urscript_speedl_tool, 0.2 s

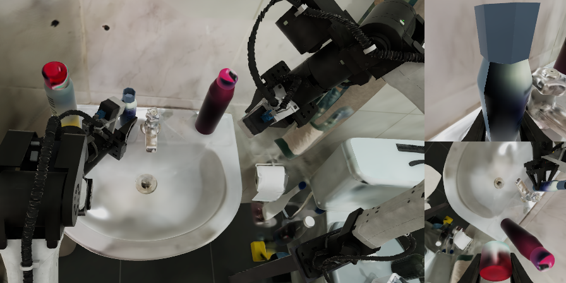R 203 452 316, -32 95 1, -69 -24 68, 31. L -28 668 409, 51 11 85, 86 -1 -51, 35. Camera 701, 23 85 47, 97 -26 0

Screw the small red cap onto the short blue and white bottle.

speedl(in_tool([0.000, 0.000, 0.000, 0.00, 0.00, 0.00]), a=5) # right
rq_move(255) # right
speedl(in_tool([0.011, 0.002, -0.008, 0.00, 0.00, 0.00]), a=5) # left
rq_move(255) # left
